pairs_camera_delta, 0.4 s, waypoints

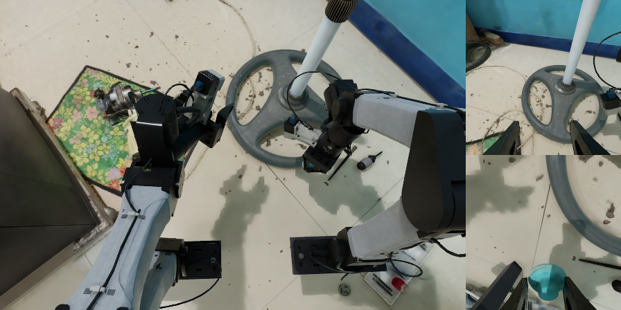R 203 22 719, -18 45 87, 60 -65 46, 36. L -29 -111 577, 53 -62 59, 82 56 -15, 54. Camera 859, 2 -26 -96

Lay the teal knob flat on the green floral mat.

R: position x=-145 y=-55 z=-13 rotation rx=-5.2 ry=-5.5 rz=-0.3 grip=-10 | L: position x=-61 y=+40 z=+40 rotation rx=+3.9 ry=+2.6 rz=+2.0 grip=+1
